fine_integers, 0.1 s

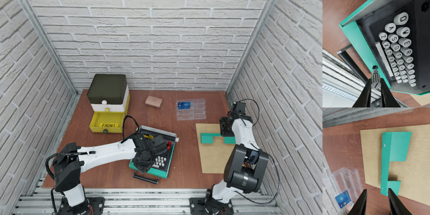R 355 -415 121, 40 -4 -92, -92 1 -40, 36. L 156 0 91, 2 -6 -100, 77 -63 6, 19. Camera -124 -56 905, 63 -1 -78, 0 -100 1
35517,-41469,12057,-19925,20289,-4629,3630,15635,-35,9096,27810,13131,-151,1864

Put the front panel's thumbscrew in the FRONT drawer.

35526,-41472,12074,-19940,20276,-4614,3624,15760,85,9163,27818,13152,-30,416
